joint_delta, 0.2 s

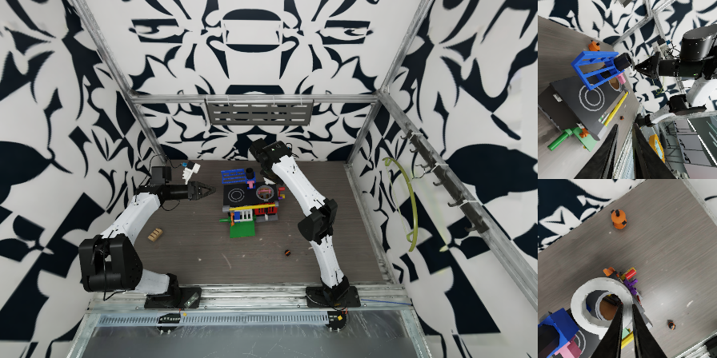R joints 35 126 143 -93 24 66, 406 -99 247, 41 -22 -88, -54 -84 -5, 12. L joints 4 84 64 -33 71 -6, 330 165 260, 26 -93 -26, -47 -36 81, 21. Camera -129 -46 891, 63 -2 -77, -1 -100 1

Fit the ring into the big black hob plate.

R503500481480441369488 L500500500500500500501
